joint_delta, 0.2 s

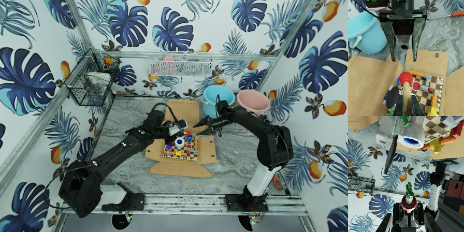R joints 15 106 81 -53 -66 87, 320 -62 198, -16 91 -39, -93 -27 -25, 42. L joints -26 74 54 -13 28 36, 279 32 235, 36 -79 -50, -93 -26 -26, 10. Camera -135 84 854, 64 -2 -76, 0 -100 3

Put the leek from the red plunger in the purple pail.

R520506453597467555494 L500500500500500500490
